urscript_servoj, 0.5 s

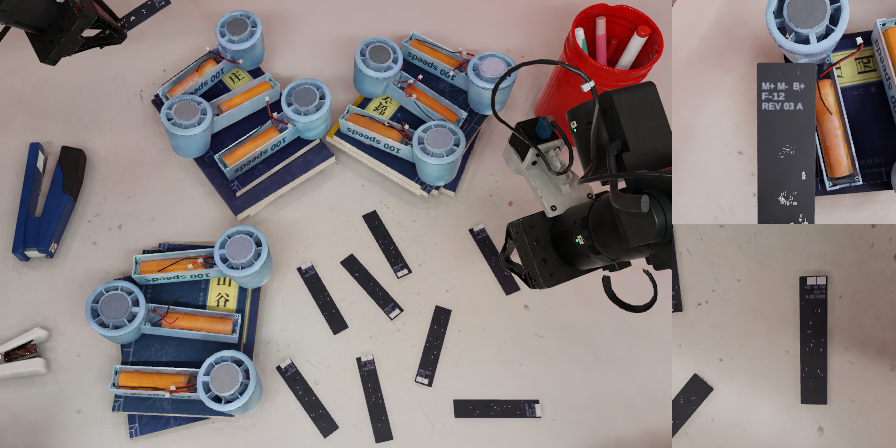R joints 16 75 53 -50 -9 -4, 259 -209 110, 26 23 -94, 37 -92 -12, 42. L joints 1 121 114 -57 29 57, 505 231 173, 39 -49 -78, -86 -49 -12, 19. Camera -2 -3 711, 44 -2 -90, -2 -100 1
servoj([0.2721, 1.3031, 0.9290, -0.8778, -0.1506, -0.0748]) # right
rq_move(139) # right
servoj([0.0140, 2.1113, 1.9817, -0.9863, 0.5102, 0.9897]) # left
rq_move(204) # left

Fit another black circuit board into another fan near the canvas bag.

servoj([0.3169, 1.2967, 0.8982, -0.8400, -0.0316, -0.0721]) # right
rq_move(136) # right
servoj([0.0118, 2.1575, 2.0175, -0.9644, 0.4230, 0.8734]) # left
rq_move(255) # left
